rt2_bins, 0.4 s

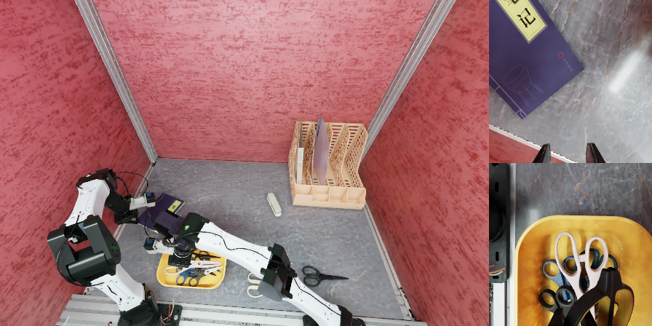R 148 226 128, -6 37 -93, 100 5 -5, 13. L 285 435 129, 7 -15 -99, -86 -51 1, 29. Camera -86 -17 862, 69 5 -72, 7 -100 0

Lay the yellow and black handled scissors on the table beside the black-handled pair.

0 128 128 128 128 128 128 255 128 128 128 128 128 128 173
